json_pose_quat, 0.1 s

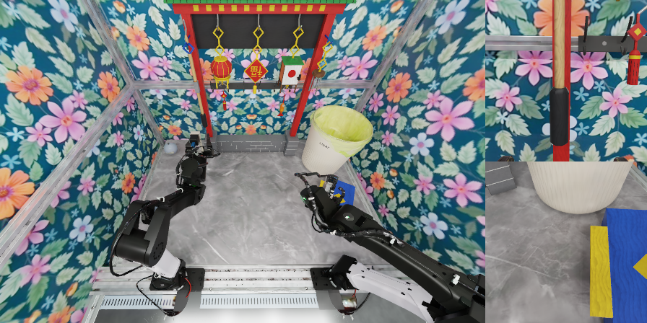R 267 -253 189, 75 -34 -56, -41 -91 2, 55. L 477 233 310, 96 2 28, 2 -100 0, 55. Camera -46 62 799, 62 0 -78, 0 -100 0
{"right": {"position": [0.267, -0.253, 0.189], "rotation": [0.104, 0.865, -0.180, 0.457], "gripper": 0.055}, "left": {"position": [0.477, 0.233, 0.310], "rotation": [0.010, -0.598, -0.005, -0.801], "gripper": 0.055}}

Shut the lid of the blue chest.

{"done": true}
